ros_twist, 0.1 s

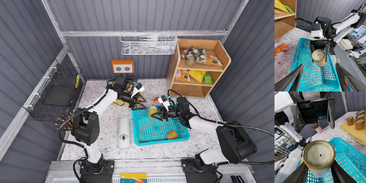R 259 -36 187, 6 99 -15, 82 -13 -55, 49. L 292 15 245, -24 -93 -29, -88 9 46, 78. Camera -123 60 873, 63 0 -77, -2 -100 -1

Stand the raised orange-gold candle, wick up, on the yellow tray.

right_twist: {linear: {x: -0.002, y: 0.000, z: -0.005}, angular: {x: 0.00, y: 0.00, z: 0.00}}
right_gripper: {position: 0.007}
left_twist: {linear: {x: 0.000, y: 0.000, z: 0.000}, angular: {x: 0.00, y: 0.00, z: 0.00}}
left_gripper: {position: 0.078}
